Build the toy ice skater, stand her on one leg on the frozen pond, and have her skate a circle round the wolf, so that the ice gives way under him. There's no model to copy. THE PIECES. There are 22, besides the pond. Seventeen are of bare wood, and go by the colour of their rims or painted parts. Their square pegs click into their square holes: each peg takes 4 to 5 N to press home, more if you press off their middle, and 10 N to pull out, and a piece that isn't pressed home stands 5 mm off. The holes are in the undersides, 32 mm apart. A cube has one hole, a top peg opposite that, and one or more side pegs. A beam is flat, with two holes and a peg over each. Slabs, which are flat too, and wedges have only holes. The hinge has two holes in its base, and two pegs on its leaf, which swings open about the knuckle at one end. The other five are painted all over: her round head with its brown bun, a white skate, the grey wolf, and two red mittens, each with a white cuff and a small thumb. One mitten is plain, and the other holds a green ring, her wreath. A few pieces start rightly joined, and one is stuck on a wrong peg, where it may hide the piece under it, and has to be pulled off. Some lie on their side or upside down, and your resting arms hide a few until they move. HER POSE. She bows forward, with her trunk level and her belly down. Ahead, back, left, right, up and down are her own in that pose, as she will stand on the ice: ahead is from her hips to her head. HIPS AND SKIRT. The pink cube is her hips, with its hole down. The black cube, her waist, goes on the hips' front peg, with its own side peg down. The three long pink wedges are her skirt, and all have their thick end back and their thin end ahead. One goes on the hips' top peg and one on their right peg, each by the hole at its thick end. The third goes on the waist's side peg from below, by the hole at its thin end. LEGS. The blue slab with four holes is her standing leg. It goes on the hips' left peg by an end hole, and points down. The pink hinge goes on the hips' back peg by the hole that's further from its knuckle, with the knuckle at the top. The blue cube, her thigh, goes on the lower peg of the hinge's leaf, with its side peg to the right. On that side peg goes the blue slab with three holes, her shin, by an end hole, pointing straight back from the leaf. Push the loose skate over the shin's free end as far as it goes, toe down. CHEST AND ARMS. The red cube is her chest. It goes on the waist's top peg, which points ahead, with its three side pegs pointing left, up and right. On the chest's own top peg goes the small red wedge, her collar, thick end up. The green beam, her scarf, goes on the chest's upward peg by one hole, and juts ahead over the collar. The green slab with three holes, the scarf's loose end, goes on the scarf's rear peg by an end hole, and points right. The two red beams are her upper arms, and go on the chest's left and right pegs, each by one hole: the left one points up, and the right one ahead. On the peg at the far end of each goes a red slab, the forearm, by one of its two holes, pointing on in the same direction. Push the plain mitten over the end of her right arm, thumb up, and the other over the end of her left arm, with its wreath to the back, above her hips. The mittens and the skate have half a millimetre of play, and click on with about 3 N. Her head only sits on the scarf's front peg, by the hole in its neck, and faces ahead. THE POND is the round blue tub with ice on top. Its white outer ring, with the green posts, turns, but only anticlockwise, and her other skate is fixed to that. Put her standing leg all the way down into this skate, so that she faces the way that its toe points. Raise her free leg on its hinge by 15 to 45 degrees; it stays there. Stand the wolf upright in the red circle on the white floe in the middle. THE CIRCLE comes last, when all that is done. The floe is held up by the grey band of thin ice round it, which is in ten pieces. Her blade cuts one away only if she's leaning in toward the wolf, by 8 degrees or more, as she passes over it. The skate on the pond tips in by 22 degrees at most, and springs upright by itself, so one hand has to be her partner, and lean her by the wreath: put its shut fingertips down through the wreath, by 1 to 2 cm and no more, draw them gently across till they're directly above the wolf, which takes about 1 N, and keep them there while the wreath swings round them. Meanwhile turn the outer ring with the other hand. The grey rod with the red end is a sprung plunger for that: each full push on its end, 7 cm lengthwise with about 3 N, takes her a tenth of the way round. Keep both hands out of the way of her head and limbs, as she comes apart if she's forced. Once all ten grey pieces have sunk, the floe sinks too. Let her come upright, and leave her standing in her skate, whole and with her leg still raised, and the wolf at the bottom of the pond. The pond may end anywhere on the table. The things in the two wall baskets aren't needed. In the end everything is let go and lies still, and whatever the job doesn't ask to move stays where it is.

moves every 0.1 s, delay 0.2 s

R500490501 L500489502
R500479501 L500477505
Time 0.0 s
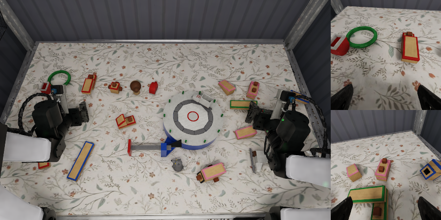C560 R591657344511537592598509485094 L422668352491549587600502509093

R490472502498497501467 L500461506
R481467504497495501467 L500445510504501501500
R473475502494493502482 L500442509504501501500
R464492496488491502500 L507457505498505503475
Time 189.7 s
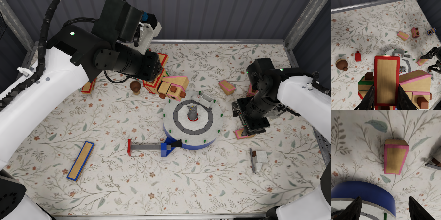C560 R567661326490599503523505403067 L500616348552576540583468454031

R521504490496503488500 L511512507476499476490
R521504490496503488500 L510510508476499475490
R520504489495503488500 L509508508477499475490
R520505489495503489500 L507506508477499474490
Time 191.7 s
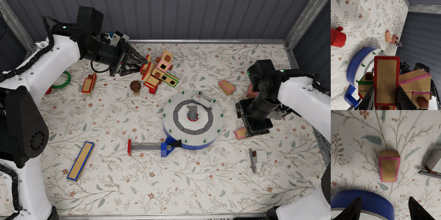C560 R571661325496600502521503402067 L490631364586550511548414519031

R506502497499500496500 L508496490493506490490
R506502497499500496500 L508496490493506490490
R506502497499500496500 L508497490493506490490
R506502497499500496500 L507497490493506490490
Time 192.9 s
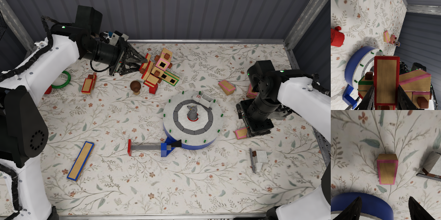C560 R572662324499600501521502402067 L490630365586549511547414519031

L507496489493505491490
L507496489493505491490
L507497489494506491490
L507496489494506491490
L507496489494506491490
L507497489494506491490
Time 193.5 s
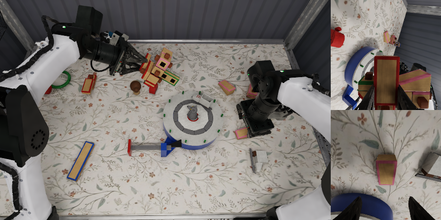C560 R572662324500600501520501402067 L490630365586549511547414520031

L507496489494506491490
L507496489494506491490
L507496489494506491490
L507497489493506491490
R500510501 L507497489493506491490
R500518501 L506497490494505492490
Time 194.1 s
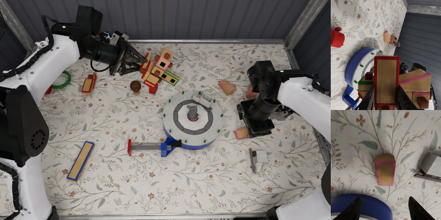C560 R573662324500600501520501402067 L491630365587549511546414520031

R499518501 L505496490494505492490
R499520504 L505496491495505492490
R499520507 L505496491495505492490
R499522506 L505496491495505493490
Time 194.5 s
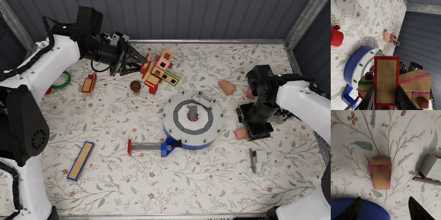C560 R573665322500600500520500402067 L491630364587548510546413520031

R499518506 L505496491495505493490
R499516506 L505496491495505493490
R499514506 L505496491495504493490
R499516504 L505496491495505493490
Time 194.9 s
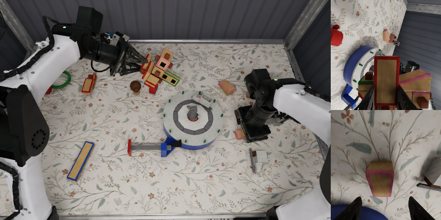C560 R573669323500600501520501402067 L491630364587548509546413520031

R499517503 L505496491495505493490
R500517503 L505496491495505493490
R500516504 L505496491495504493490
R500512504 L505496492495504493490
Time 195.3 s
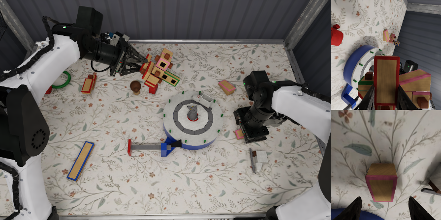C560 R573672323500600501520501402067 L491630364587548509546414520031

R499510504 L505496492496504493490
R499508503 L505497493496504493490
R499508502 L504497493496504494490
R500508501 L504497493496504494490
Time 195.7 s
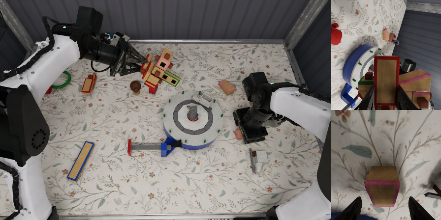C560 R573673323500600502520501402067 L491630364588547509545413521031

R500508501 L504498493496504494490
R500507501 L504497493496504494490
R499505501 L504496493496504494490
R499505501 L504496493497504494490
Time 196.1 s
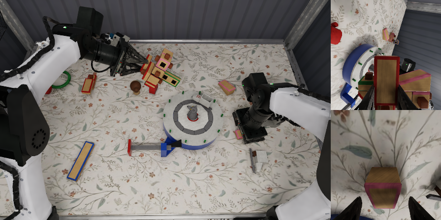C560 R573674324500600501520501402067 L491630364588547508545413521031

R500505501 L504496494497504494490
R500505501 L504496494497503494490
R500505501 L504496494497503494490
R500505501 L504496494497503494490
R500505501 L504496494497503494490
R500505501 L504496494497503494490
R499505501 L503497494497503495490
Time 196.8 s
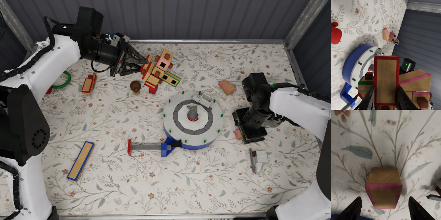C560 R573674324500600501520501402067 L491630363588547508545413521031

R499505501 L502499495497503496490
R499504501 L501501497498502497490
R500502501 L501502498
R500502501 L501502498
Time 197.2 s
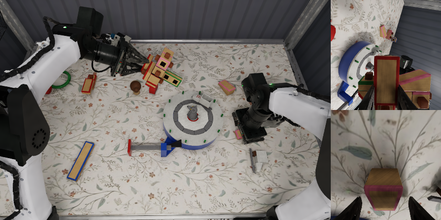C560 R573674324500600501520501402067 L492629362590544505542412521031

R500502500 L501502498
L500502498
L500502498
L500502498
L500502498
R500502500499500500460 L500502498
R500501500500500500460 L500503498
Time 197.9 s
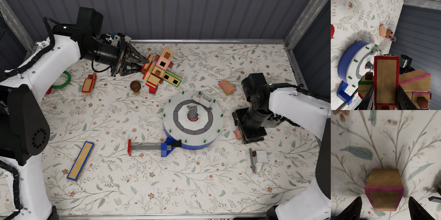C560 R573674324500600501520501402067 L492629362590543505541411521031

R500500500500500500460 L500503499
R500499501500500500470 L500503499
R500500501500500500471 L500503499
R500500501500500500471 L500503499
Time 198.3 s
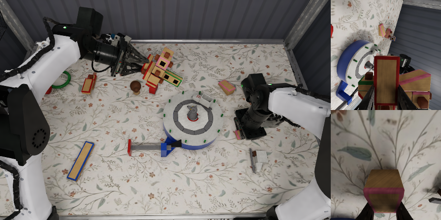C560 R573675324500600500520500402031 L492629362590542505541411522031

L500502499
R499488502 L500502499
R499477502 L500502499
R496460501502497497490 L500502499
R493446500505494493490 L500502499
R487447496508489489490 L500502499
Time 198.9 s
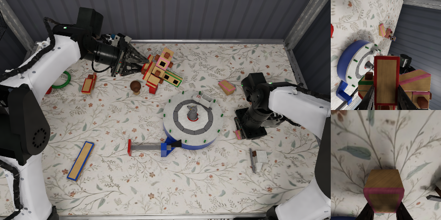C560 R573672324501600499520499402031 L492629362590542505541411522031

R484455493510486485490 L500502499
R484466491511486483490
R486472493513486482490
R488472495515487483490
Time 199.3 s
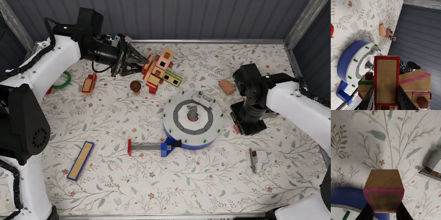C560 R566660323512599508535504407031 L492629362590542504541411522031

R489472495517487483490
R489470496519488484490
R488469497520488485490
R485466501522488486490
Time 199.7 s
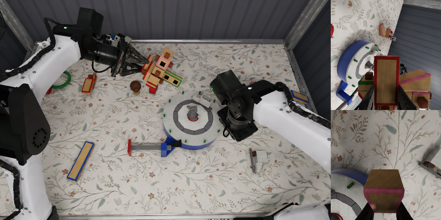C560 R559655320525594524552508415031 L492629362590542504541411522031

R483464504523488487490
R475460514524489489490
R468457523525489490490
R464456529524491493490
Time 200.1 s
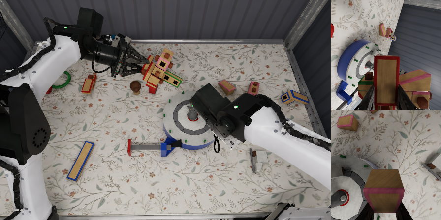C560 R552648319531585543567512427031 L492629362590543504541411522031

R462458532523493495490
R464462530521494495490
R476469522516496496490
R473468519516495496490
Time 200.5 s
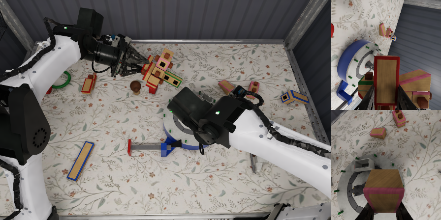C560 R540639326531573560575520437031 L492629362590543504541411522031

R470466518516495497490
R461463519517493496490
R470469516515495498490
R470469513515496498490
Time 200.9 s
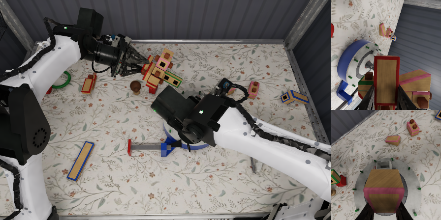C560 R531634330530565569580523444031 L492629362590543504541411522031

R468467512516496498490
R459463512518495498490
R468468509515496498490
R470468507515497499490
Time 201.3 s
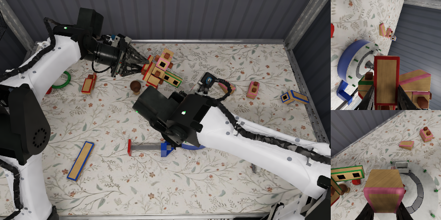C560 R520629333527557577584526452031 L492629362590543504541411522031

R468466505516497499490
R461463504517496499490
R468468503515497500490
R474472508514498500490
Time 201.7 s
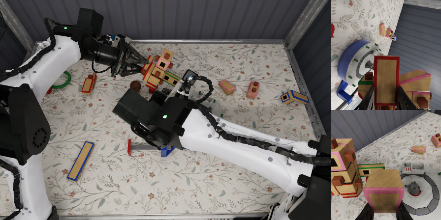C560 R510624334524549584587528459031 L492629362590543504541411522031

R479475512514499500490
R478476514513499501490
R478476513513499501490
R483476509511500502490
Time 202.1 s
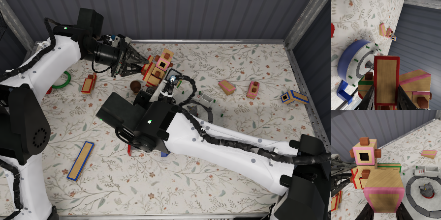C560 R503622336522541588589529464030 L492629362590543504541411522031

R489478509509500503490
R494480510507500503490
R497482511507501503490
R499485512506501503490
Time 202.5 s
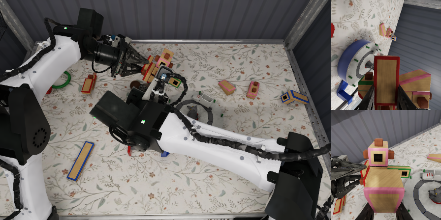C560 R499621338521537591589530467031 L492629362590543504541411522031

R501488513505501502490
R503490514505502502490
R503491510504502501490
R502492507504501501490
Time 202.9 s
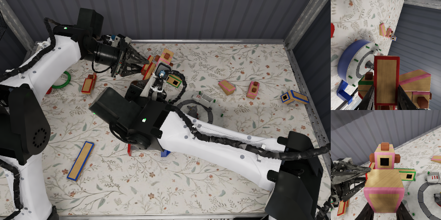C560 R499620341520535591589532468031 L492629362590543504541411522031

R500492504503501501490
R501492504503501501490
R501491504503501502490
R501491504503501502490
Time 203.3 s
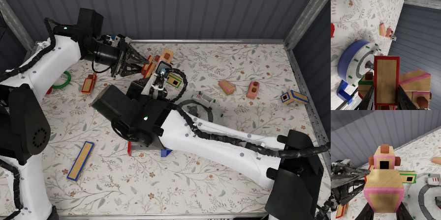C560 R499620341520535592589531468031 L492629362590543504541411522031

R501491504503501502490
R501491504503501502490
R501491504503501502490
R501492504503501502490
R501492504503501502490
R502492503503501502490
R502492503503501502490
R502491503503502502490
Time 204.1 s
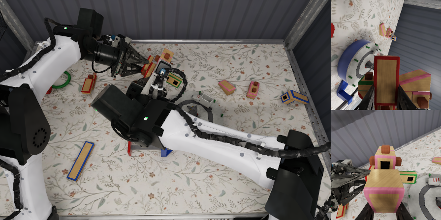C560 R499620342520535592590532469031 L492629362590543504541411522031

R501490504503502502490
R501489504503502502490
R501489504503502502490
R501489504503502502490
R501488503503501502490
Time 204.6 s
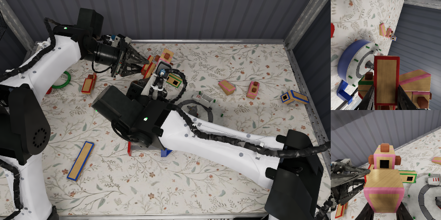C560 R499621342520535592590531468031 L492629362590543504541411522031

R502488503503502503490
R501488503503501503490
R501488503503501503490
R501488503503501503490
R501488503503501503490
R501488503503501503490
R501488503503501502490
R501489502503501502490
R501490501503501502490
R501491501502501502490
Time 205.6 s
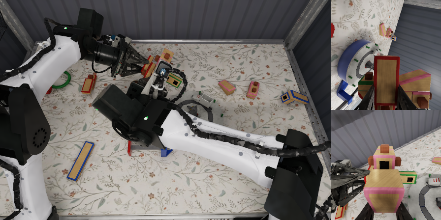C560 R499620342520534592589532468031 L492629362590543504541411522031

R501491500
R501491500
R501492500
R501493500
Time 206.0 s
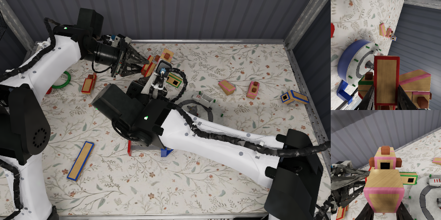C560 R499620342520534592589532468031 L492629362590543504541411522031

R502494500
R502494500
R502494501
R502495502
R502496503
R501496503
R501497503501501501490
R500498503
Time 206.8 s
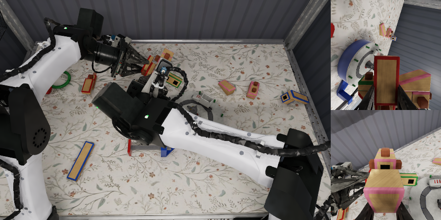C560 R499619343521534592589533468031 L492629362590543504541411522031

R500499503500502500490
R500499504
R500501504
R502505503
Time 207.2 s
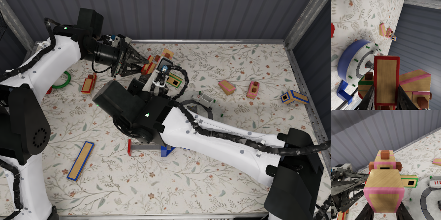C560 R499618344521533592588534467031 L492629362590543504541411522031

R501506502
R500506501
R500506501
R499505500
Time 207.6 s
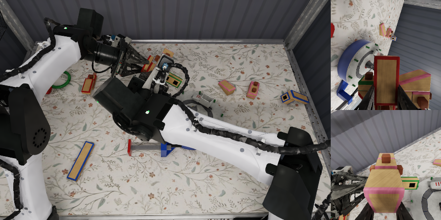C560 R500619345522533592588534467031 L492629362590543504541411522031

R500505500
R499505500
R499505500
R500505500
R500505500
R500504500
R499504500
R500505500
R500505500
R500505500
R500505500
R500504500
R500504500
R500504500
R500503500
R500502500
R500502500
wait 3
R501502501
R501502503
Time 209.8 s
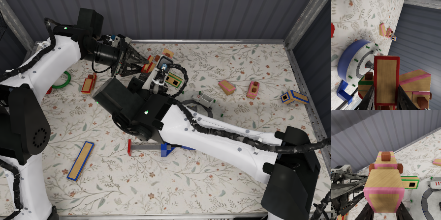C560 R500619345522533592588533467031 L492629362590543504541411522031

R501502504
R501503505500501500490
R500502504
R500502504
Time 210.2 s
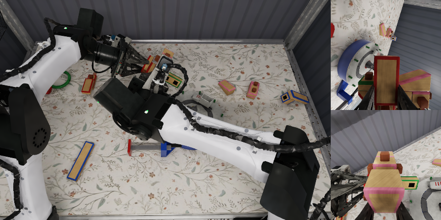C560 R500620346523534591588533466031 L492630362590543504541411522031

R500502503
R500502503
R500502503
R500502503
R500502502
R500502502
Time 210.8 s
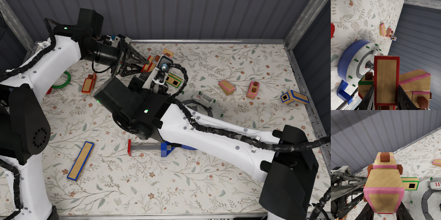C560 R500620346523533591588533466031 L492630362590543504541411522031

R499502501
R500502502
R500502501
R500502501
R500502501
R500502501
R500502501
R500502501
R500501501
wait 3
R500503504498499501490 L503498496499501499490
R500505507497498501490 L505496493499502499490
R503507509497499500490 L507491487497504496490
R505508510497499500490 L509486482495506494490
R508510511497500500490 L510481477494507492490
R511512513496501500490 L513476471493509489490
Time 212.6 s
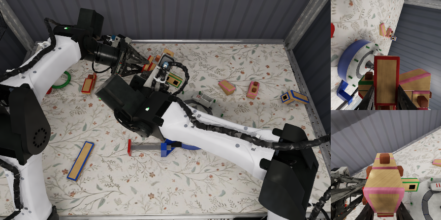C560 R501620348523534591588533465031 L492630362590543504541411522031

R510511512497501499490 L512476473493509489490
R510512512497501499490 L512476473493508489490
R511512513497501499490 L512476473493508489490
R511512513497501499490 L513476473493509489490
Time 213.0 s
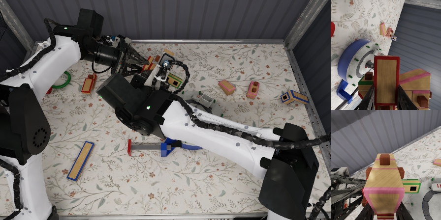C560 R501621348523535591588533466031 L492630362590543504541412523031

R511512513498502499490 L513475473494509490490
R512512513498502499490 L513474472494509490490
R508509510498502500490 L511480479496507492490
R505508507499501500490 L509484484498506494490
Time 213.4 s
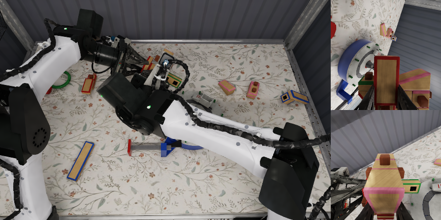C560 R501621348522535591588533466031 L492630362590543504541412524031

R504506506 L508487487498505495490
R502505505500501501490 L506490489499504496490
R502505505 L506490489499504497490
R501504504 L505492492499503497490
R500504503 L504493494500502498490
R499502502 L503495496501502499490
R498502501500500501490 L502497498501501500490
R497501500 L501499500501500501490
R497500499 L501499501
R497501499
